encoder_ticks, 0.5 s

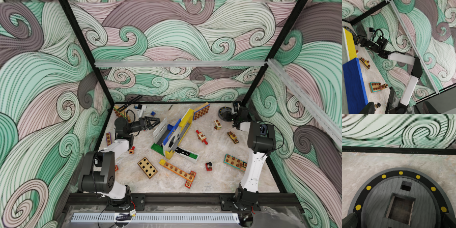R joints -13 130 80 19 -13 -8, 594 -397 50, 87 4 -49, 5 -100 0, 95. L joints -2 87 42 62 73 -78, 336 132 285, 25 -96 8, -47 -5 88, 53. Camera -116 52 876, 65 1 -76, 0 -100 -1
1900,3529,2964,2270,1894,1958,95,2025,3040,2528,2752,2880,1158,53

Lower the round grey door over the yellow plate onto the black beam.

1903,3549,2989,2257,1903,1961,96,2025,3040,2528,2752,2880,1158,53
